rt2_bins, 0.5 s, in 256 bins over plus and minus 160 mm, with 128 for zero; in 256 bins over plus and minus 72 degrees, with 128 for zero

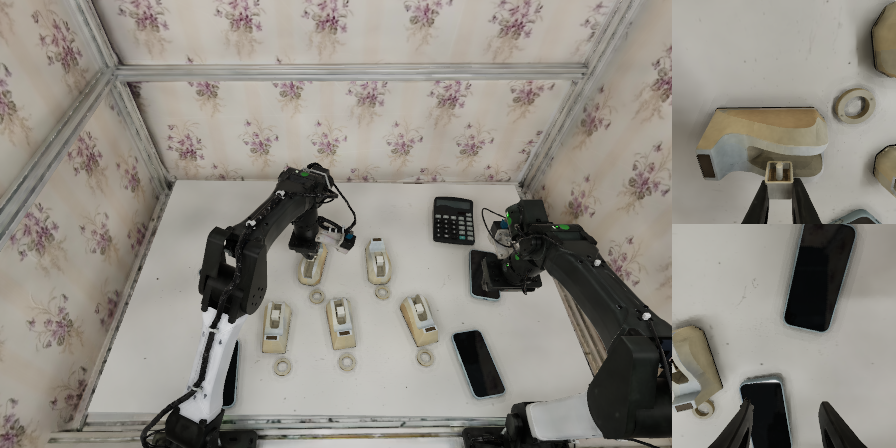R 291 -303 145, 25 0 -97, 1 -100 0, 47. L 422 107 79, 1 -4 -100, -97 23 -1, 17. Camera -135 59 870, 64 -2 -77, -1 -100 1

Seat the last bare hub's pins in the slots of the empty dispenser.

0 128 128 128 128 128 128 127 128 129 128 128 128 128 224
